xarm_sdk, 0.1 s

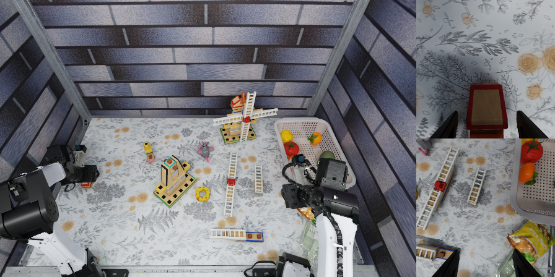R 216 -326 204, 56 10 -83, 17 -99 0, 58. L 386 444 25, 49 1 -87, 3 -100 1, 66. Camera -120 -59 874, 64 0 -77, 0 -100 0
right.set_servo_cartesian([216.1, -326.4, 204.0, -179.8, -34.3, 9.4])
right.set_gripper_position(531)
left.set_servo_cartesian([385.8, 443.7, 25.4, 179.4, -29.6, 2.1])
left.set_gripper_position(600)

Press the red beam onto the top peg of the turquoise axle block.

right.set_servo_cartesian([216.1, -326.3, 203.9, -179.7, -34.3, 9.4])
right.set_gripper_position(529)
left.set_servo_cartesian([386.2, 443.4, 21.5, 179.8, -30.0, 2.0])
left.set_gripper_position(601)
